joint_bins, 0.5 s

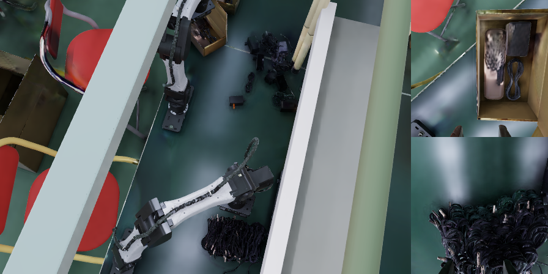R joints 42 118 112 -86 10 -44, 305 -57 147, 8 -15 -99, 99 -6 9, 43. L joints 87 91 82 -76 -10 -54, -15 587 165, -17 9 -98, 63 78 -4, 30. Camera 277 -299 1392, -10 34 -94, 96 28 0

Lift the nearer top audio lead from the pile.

121 114 108 136 129 122 118 150 149 118 146 146 144 82
